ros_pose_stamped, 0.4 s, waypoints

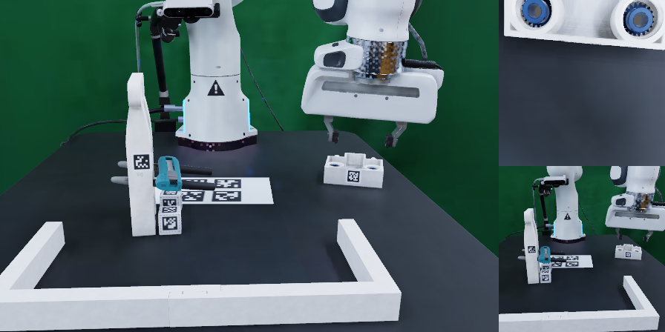R 349 223 100, -13 -2 -99, 24 97 -5, 75. Camera 1059 -27 279, -95 9 -30, 10 100 1
pose: {position: {x: 0.3493, y: 0.2234, z: 0.1002}, orientation: {x: -0.124, y: -0.990, z: 0.018, w: 0.064}}
gripper: {position: 0.0753}

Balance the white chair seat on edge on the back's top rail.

pose: {position: {x: 0.2707, y: 0.2919, z: 0.0974}, orientation: {x: -0.170, y: -0.985, z: 0.004, w: -0.018}}
gripper: {position: 0.0755}
